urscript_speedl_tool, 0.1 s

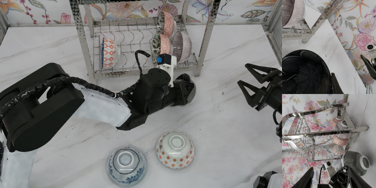R 292 533 444, -58 9 81, -3 99 -13, 60. L 146 593 453, 76 31 58, 60 -68 -43, 7. Camera 708, 0 81 58, 100 0 0

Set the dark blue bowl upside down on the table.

speedl(in_tool([-0.061, 0.010, 0.037, -0.07, -0.23, -0.02]), a=5) # right
rq_move(66) # right
speedl(in_tool([0.036, 0.021, -0.021, -0.21, 0.20, -0.29]), a=5) # left
rq_move(255) # left
